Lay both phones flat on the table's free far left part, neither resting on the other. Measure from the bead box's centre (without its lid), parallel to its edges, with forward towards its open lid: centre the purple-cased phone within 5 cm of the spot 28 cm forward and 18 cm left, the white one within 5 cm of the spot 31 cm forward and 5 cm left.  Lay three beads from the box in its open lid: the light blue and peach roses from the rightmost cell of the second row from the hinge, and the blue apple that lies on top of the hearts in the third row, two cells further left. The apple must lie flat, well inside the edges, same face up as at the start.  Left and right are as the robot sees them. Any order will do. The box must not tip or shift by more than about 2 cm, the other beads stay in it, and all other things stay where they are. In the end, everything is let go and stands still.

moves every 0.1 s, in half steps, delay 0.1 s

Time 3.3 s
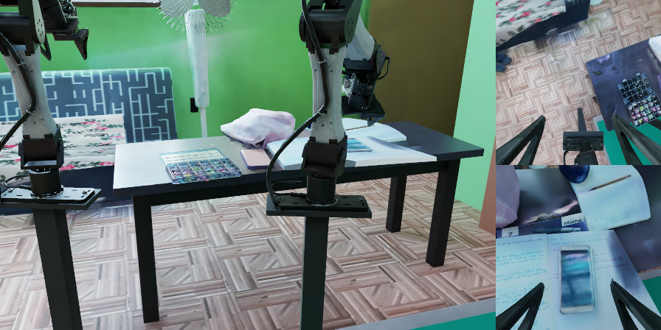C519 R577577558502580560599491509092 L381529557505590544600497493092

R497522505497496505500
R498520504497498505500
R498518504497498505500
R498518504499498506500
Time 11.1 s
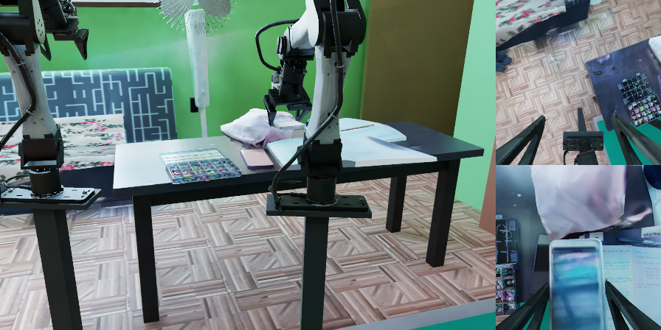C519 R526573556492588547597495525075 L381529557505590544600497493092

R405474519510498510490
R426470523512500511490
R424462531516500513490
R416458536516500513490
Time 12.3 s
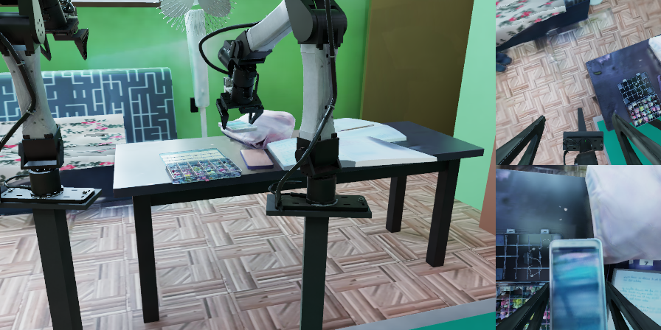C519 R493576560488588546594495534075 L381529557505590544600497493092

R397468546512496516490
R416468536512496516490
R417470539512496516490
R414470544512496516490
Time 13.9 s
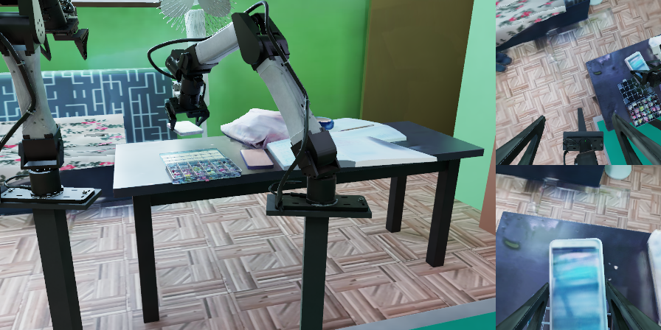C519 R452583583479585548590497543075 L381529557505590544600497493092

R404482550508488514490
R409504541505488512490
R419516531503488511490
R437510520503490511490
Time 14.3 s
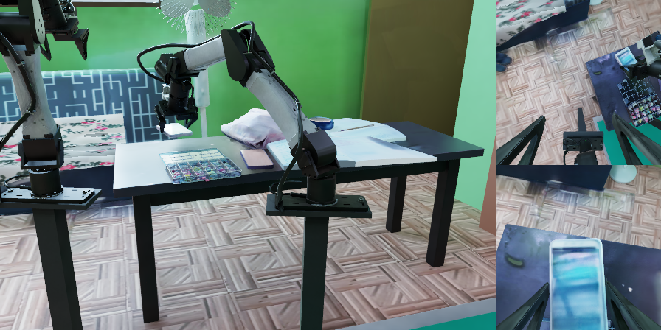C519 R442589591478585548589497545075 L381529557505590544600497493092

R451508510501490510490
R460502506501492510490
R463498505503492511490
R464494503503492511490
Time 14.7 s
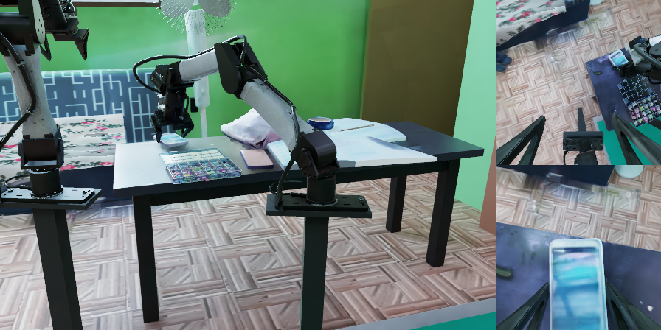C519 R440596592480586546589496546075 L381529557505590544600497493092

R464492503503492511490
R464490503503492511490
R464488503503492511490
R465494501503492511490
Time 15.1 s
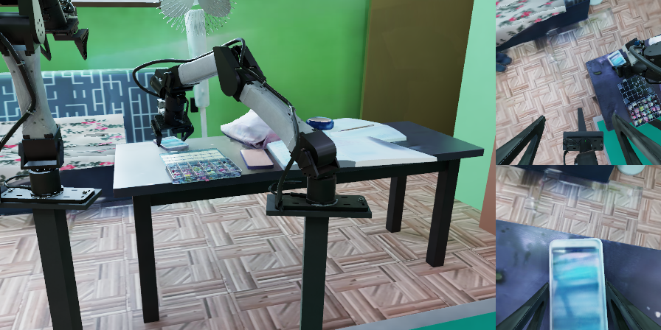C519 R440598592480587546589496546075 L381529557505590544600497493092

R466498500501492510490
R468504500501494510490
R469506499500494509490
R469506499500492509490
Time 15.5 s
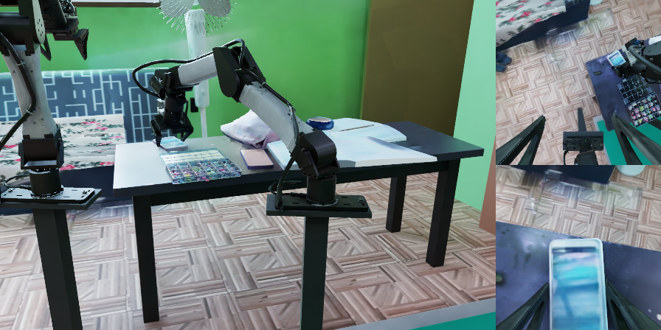C519 R440598593480586546589496546075 L381529557505590544600497493092

R470504497500492509490
R471504495500494509490
R471504495500494509490
R471504495500492509490
R471504495500492509490
R471506495500494509490
R471506495501494507490
R471504495501494507490
R471504495500492509490
R472504496500494509490
R472504496500494509490
R471504495500494509490
R471504495500492509490
R471504495500492509490
R471504495500494509490
R471504495500494509490
R472504496500494509490
R471504495500492509490
R471504495501492507490
R471504495500494509490
R472504496500494509490
R471504495500492509490
R471504495500492509490
R471504495500494509490
R471504495500494509515
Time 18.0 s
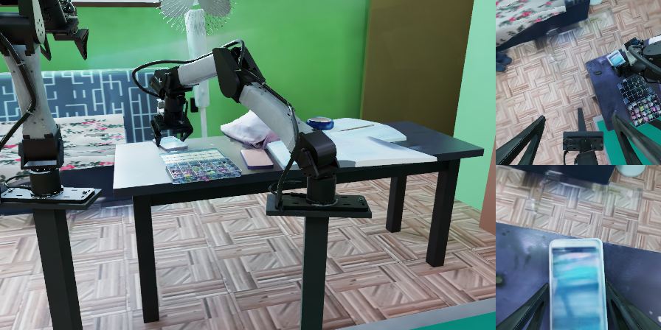C519 R440598593479586546589496546075 L381529557505590544600497493092

R471504495500494509515
R472504496500492509511
R473504494499492506500
R477504492497494505500
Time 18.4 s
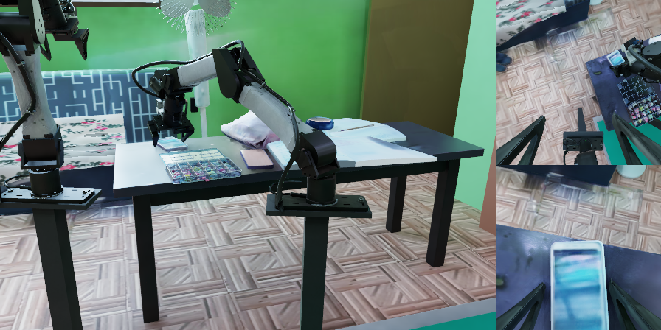C519 R439598593478585547589497546088 L381529557505590544600497493092

R479502493497494505500
R485480490497494505500
R487458486498494504500
R504424477501498507500
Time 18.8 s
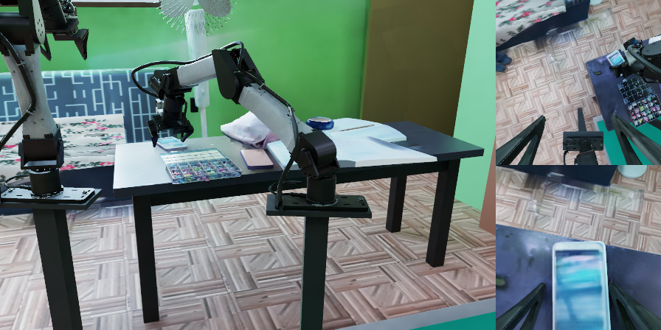C519 R439598592479587545588497547088 L381529557505590544600497493092

R515390472506500510500
R537386461509504512500
R548384463514508517500
R557404463512512516500
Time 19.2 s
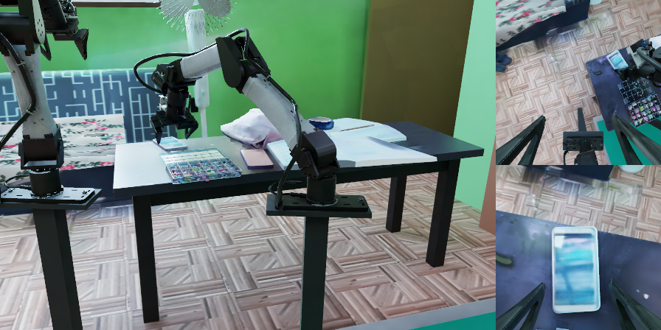C519 R445590586479586546589497546088 L381529557505590544600497493092

R568436460509516512500
R573460458509518512500
R579468461510520510500
R581464465509520512500
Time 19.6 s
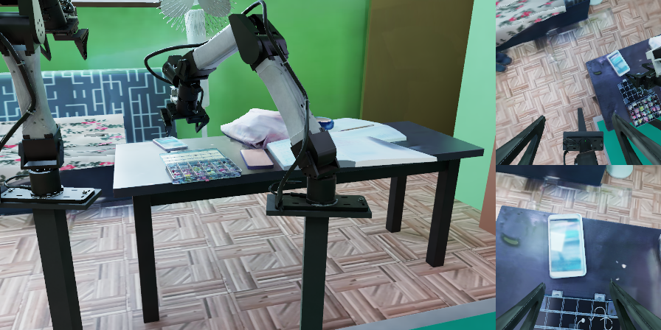C519 R455587578480584551591497541088 L381529557505590544600497493092

R580460467511520513500
R580460467511520513500
R578462466511520513500
R579466464511520513500
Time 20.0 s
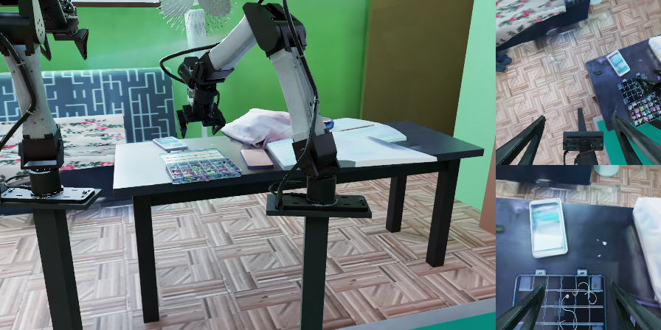C519 R468586571482581555594498533088 L381529557505590544600497493092

R578470466512520511500
R579472464512520511500
R579474464512520511500
R579476464511520513500
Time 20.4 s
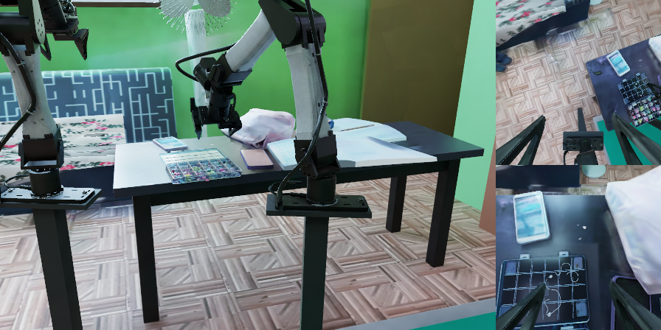C519 R481585564485579560597499526088 L381529557505590544600497493092

R578476466511520513500
R579480464511520513500
R575482464510518510500
R568494469507518508500
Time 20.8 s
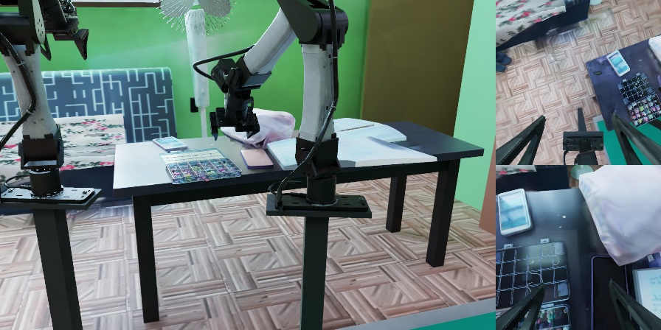C519 R493585557489576564599500517088 L381529557505590544600497493092

R554502477506516506500
R545508481504514505500
R538506485504510505500
R525496491503508506500
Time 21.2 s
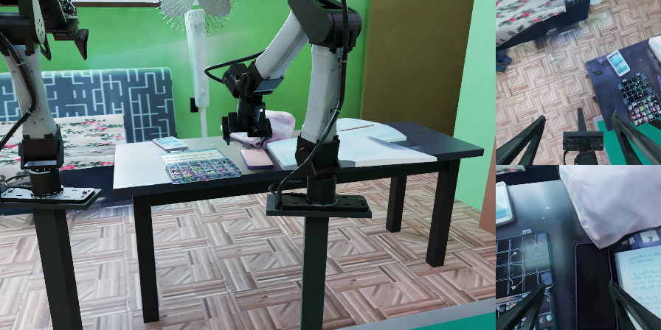C519 R501588553493576564599499512088 L381529557505590544600497493092

R515498497503506506500
R506502501503504504500
R507508499501504503500
R506512501499504502500
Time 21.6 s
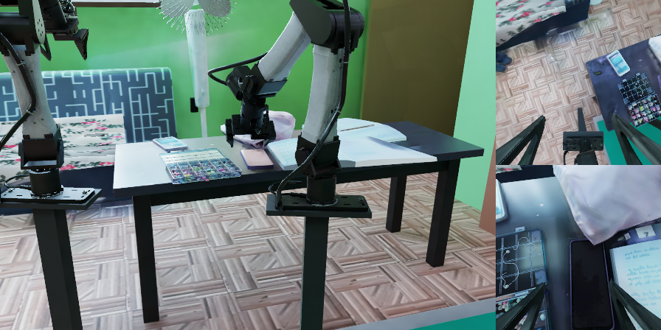C519 R502588553494576565599499511088 L381529557505590544600497493092

R507518499497504501500
R507520499496504500500
R507516499
R506508501
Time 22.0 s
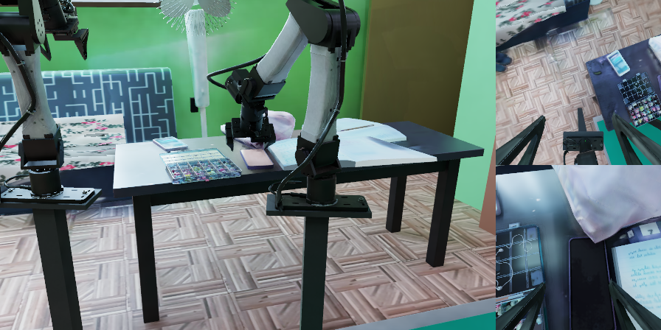C519 R503592552495578562599497511088 L381529557505590544600497493092

R506502501501504503500
R506500501503504504500
R504500500503504504500
R504500500501504503500
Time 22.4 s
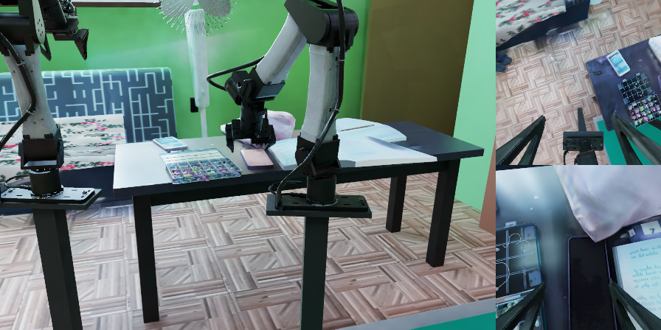C519 R502592553496578563599497510088 L381529557505590544600497493092

R505502498
R505500498
R504498500500504504500
R504498500502504505500
R503498499502504505500
R505500498
R505500498
R505500498
R503498499
R503498499
R503498499
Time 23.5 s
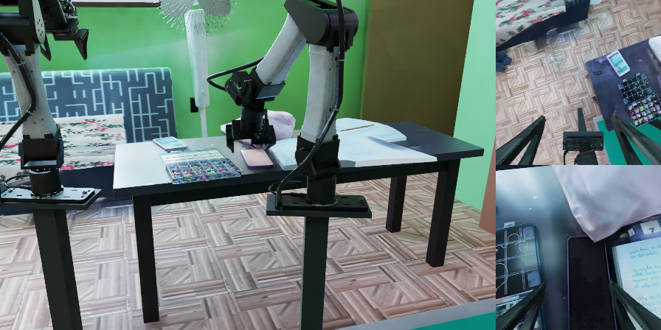C519 R503592553496578563600497510088 L381529557505590544600497493092

R503498499
hold
R503496499
R503496499
R502496501
R502496501
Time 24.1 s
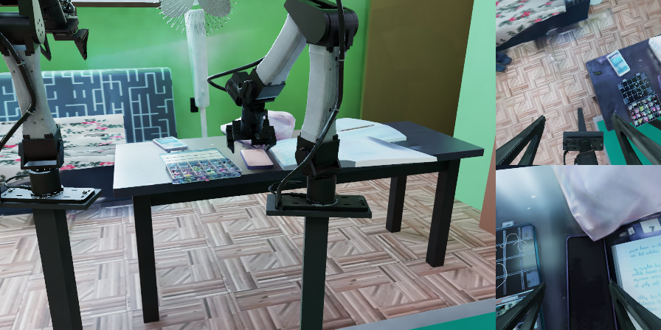C519 R503592553496578563600498509088 L381529557505590544600497493092

R500496500
R500496500
R500494500
R504500500500502500500
R506504501500502496500
R508508502501502494500
R512512502499504493500
R512514502500504491500
R511510501499504493500
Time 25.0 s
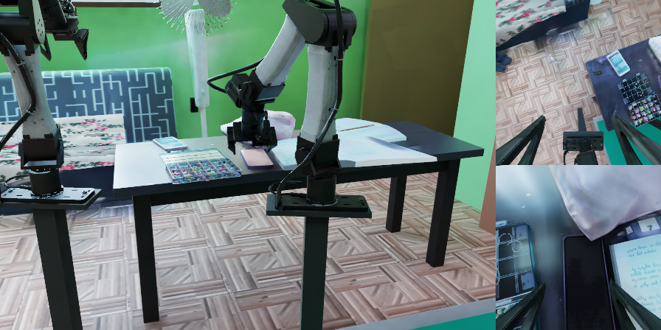C519 R505594553500578562600495507088 L381529557505590544600497493092

R511510501499504493500
R509510500499504493500
R508510502499502493500
R508508502
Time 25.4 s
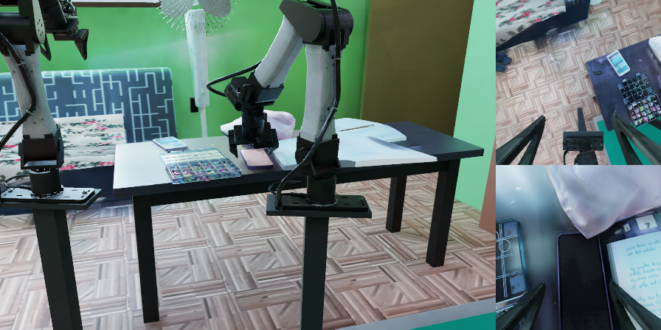C519 R506596553503579562599491506088 L381529557505590544600497493092

R505508503
R506510501500502496500
R505510498499504497500
R505510498
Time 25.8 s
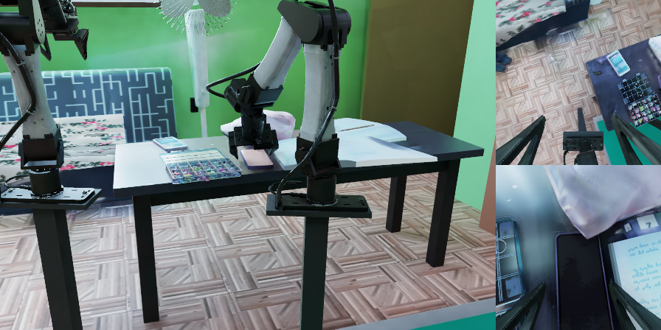C519 R506597553504578562599490505088 L381529557505590544600497493092

R505510498499506502500
R505510498499508502500
R504508497498508504500
R504508497498508504500
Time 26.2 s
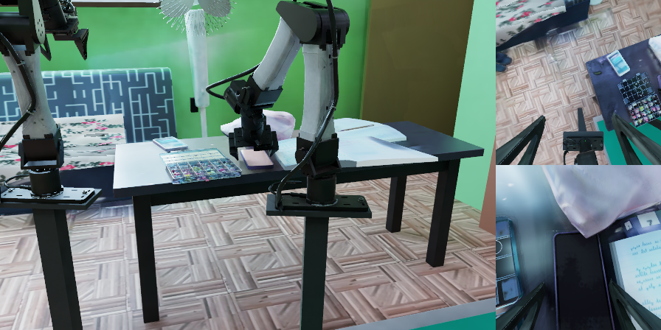C519 R506598553505579562600491503088 L381529557505590544600497493092

R503506499499506502500
R503504499
R503504499
R503504499
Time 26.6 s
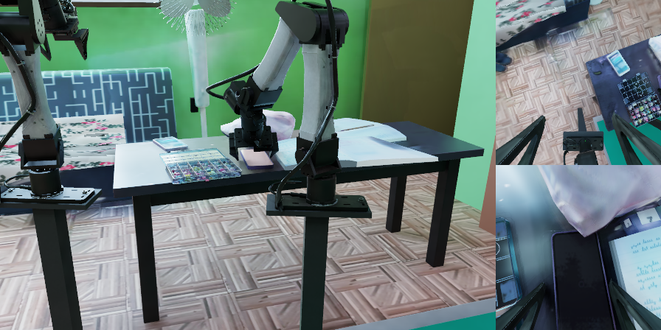C519 R506598553505579561600492501088 L381529557505590544600497493092

R503504499
R503504499
R503504499
R503504499
R503504499
hold
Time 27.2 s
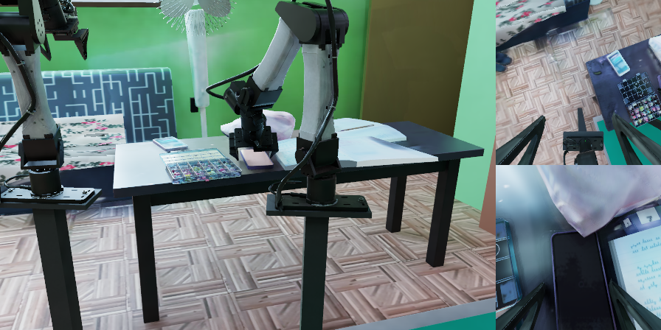C519 R506598553506579561600493500088 L381529557505590544600497493092

R497504496499500502492
R495504497498498504492
R490506497497496505488
R485506494496494507492
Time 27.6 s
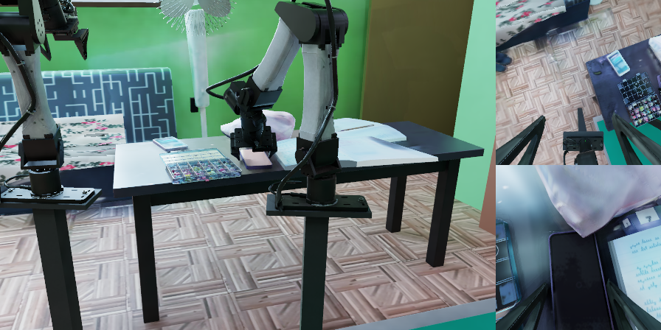C519 R507598554506578562600493500078 L381529557505590544600497493092

R485506494494494506483
R486506492494494506484
R486506492494494506485
R486504492494494506485
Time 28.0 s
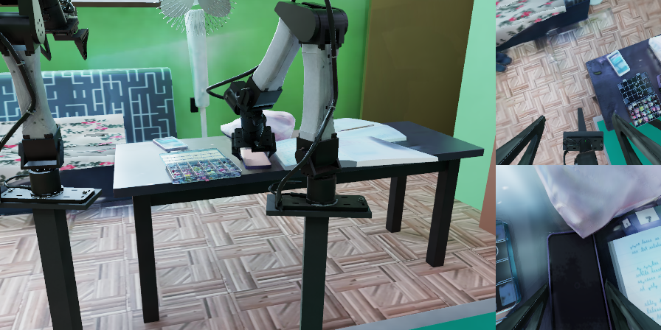C519 R507598554506578562600493500076 L381529557505590544600497493092

R488504493496494507490
R488504493496494507490
R488504493494494506490
R488504493494494506490
R488504493496494507490
R488504493497494505490
R488506493494496506490
R488506493494494506490
R488504493496494507490
R488504493494496506490
R488504493494494506490
R487504495496494507490
R488504493496496507490
R488506493494494506490
R488504493494494506490
R488504493494496506490
R488504493496494507490
R487504495496494507490
R488504493495496504490
R488504493495496504490
R488504493496494507490
R485506494496494507490
R486506492494494506490
R488506493494494506490
R488504493494494506490
R488504493494494506490
R487494495498496508490
R487484495500496509490
R487472474500496509490
R488462455500494509490
R472424451501496510490
R452388460508496511490
R422378496515496515490
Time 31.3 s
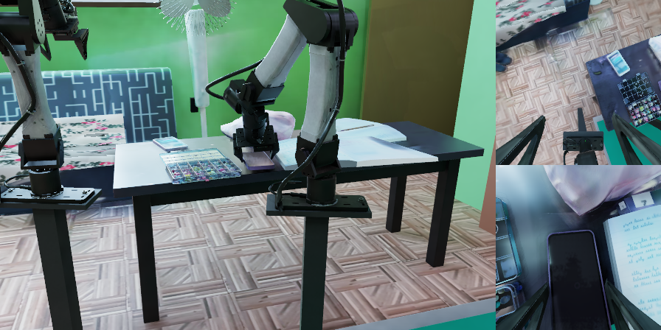C519 R508595542508584553599488504076 L381529557505590544600497493092

R402380533523496520490
R400396541522496519490
R405430536514492512490
R405452536511488509490
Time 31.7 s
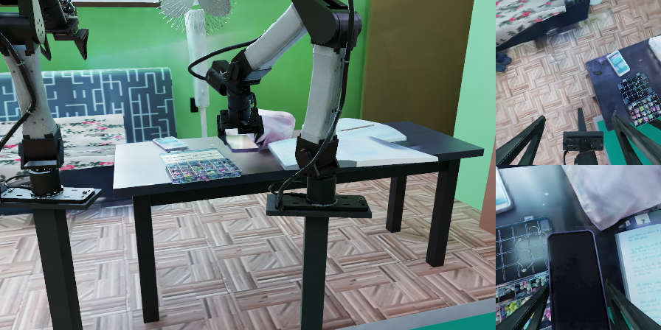C519 R494583545501581558600494507076 L381529557505590544600497493092

R401460539511484509490
R424460531511488509490
R419456535512486511490
R409456537512482511490
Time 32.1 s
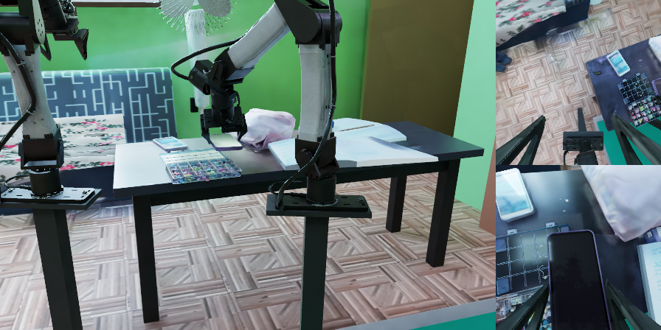C519 R484584549498581558599494512076 L381529557505590544600497493092

R393458541512476511490
R413458530510480510490
R412458527510478510490
R405456532510478510490
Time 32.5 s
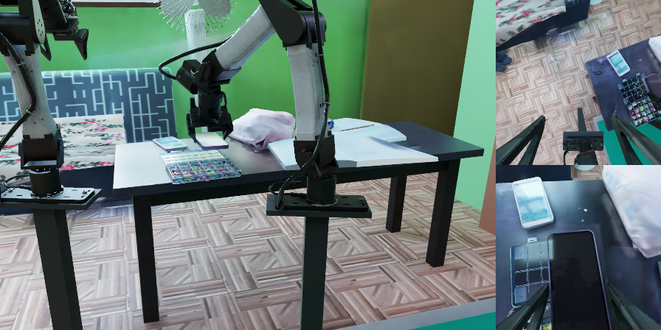C519 R473584554493581559598494519076 L381529557505590544600497493092

R388456537510474510490
R409458525510478510490
R409456525510478510490
R402456528509476509490
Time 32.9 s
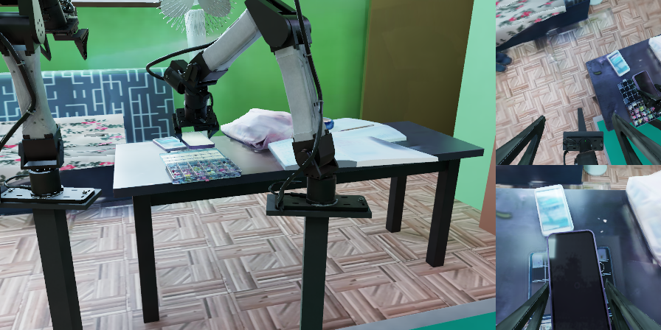C519 R462585558488580559596495526076 L381529557505590544600497493092

R388456534509474512490
R412456522509478509490
R412458518507478508490
R402454524509476509490
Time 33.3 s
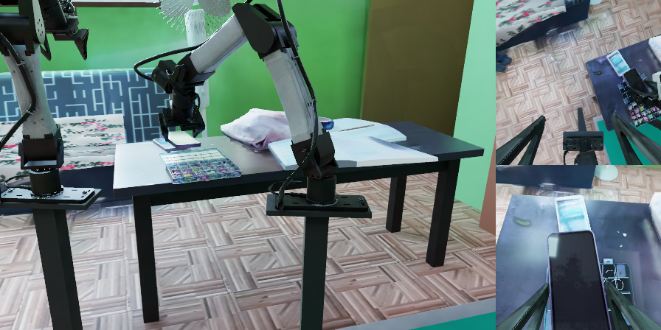C519 R451586562483580558594495534076 L381529557505590544600497493092

R387454531509474512490
R411456520508478511490
R413456516507476508490
R405454519507476508490
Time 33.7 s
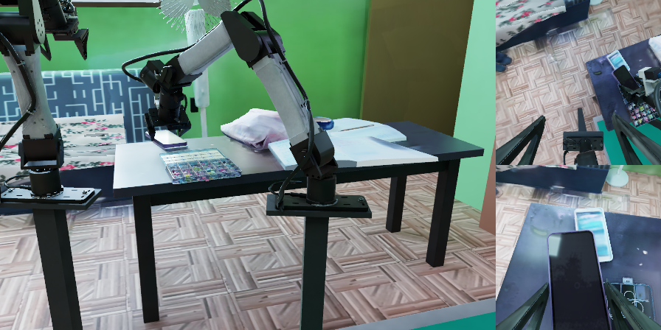C519 R440587567478579557591496541076 L381529557505590544600497493092

R387452527509472512490
R409452516509476512490
R411456513508476511490
R404456516507476508490
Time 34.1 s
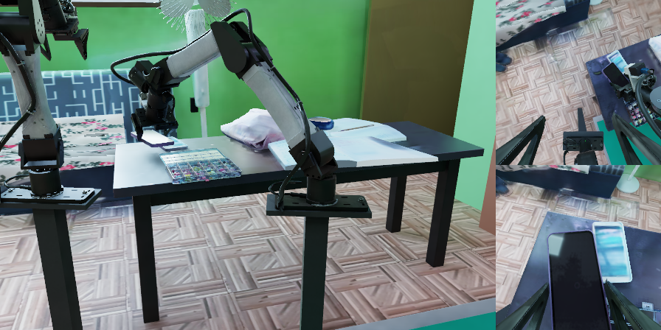C519 R429587571473579555587496548076 L381529557505590544600497493092

R392456522508474511490
R396478518506474510490
R409492512505474507490
R429490504505478507490
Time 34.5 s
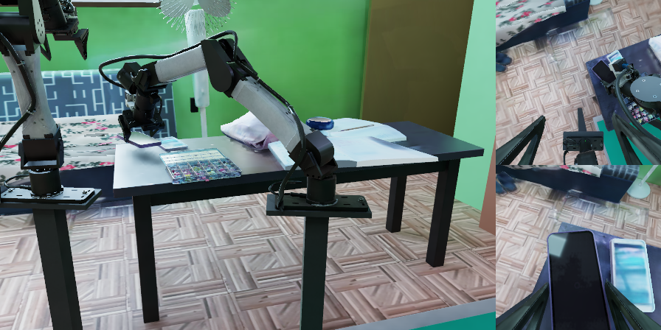C519 R417591576469579552583496555076 L381529557505590544600497493092

R446490498503484506490
R458484493505488507490
R462476495506490510490
R465474492504490509490
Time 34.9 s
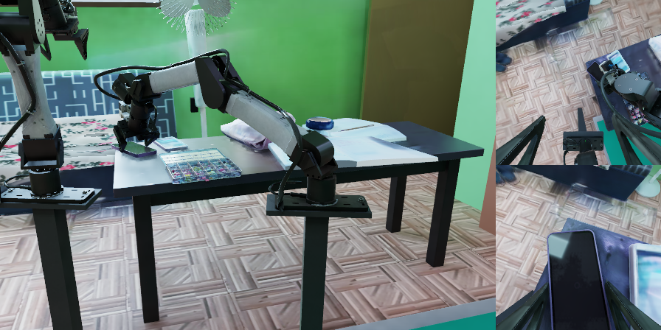C519 R414597577469581550581495558076 L381529557505590544600497493092

R470482493503490506490
R471486491503490506490
R474490490502490505490
R474498490502490505490
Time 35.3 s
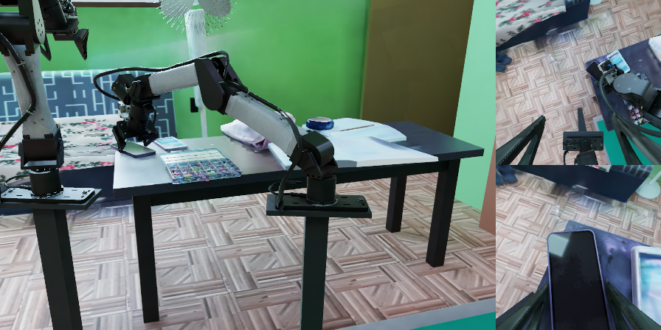C519 R414597577468580551581495558076 L381529557505590544600497493092

R474502490500490504490
R475508488501490503490
R475510486499492502490
R478510486499492502490
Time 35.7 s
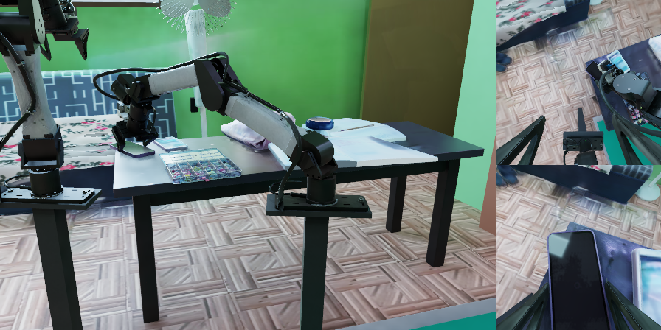C519 R413597578468579551581495559076 L381529557505590544600497493092

R478508486498492504490
R479510484496492503490
R480510482496492503490
R479510484496492503490
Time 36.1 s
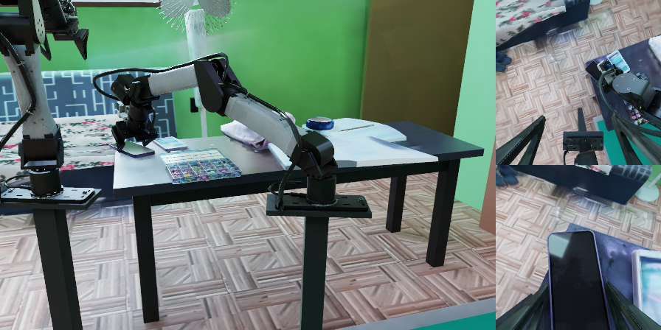C519 R413597578468579552581495559076 L381529557505590544600497493092

R480510482496492503490
R479510484496492503490
R480510482496492503490
R480510482496492503490
R482510483496492503515
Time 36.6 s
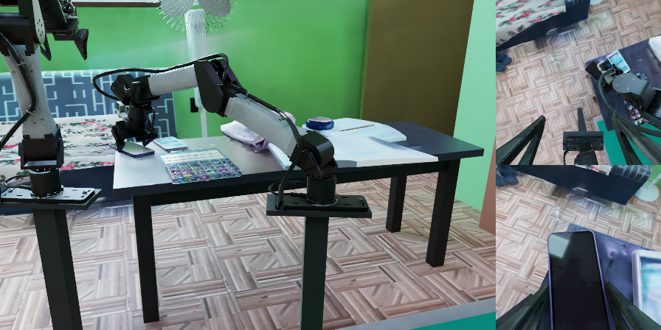C519 R413597578468579552581495559076 L381529557505590544600497493092

R480510482496492503515
R480510482496492503511
R482508483496492503500
R482506483496492503500
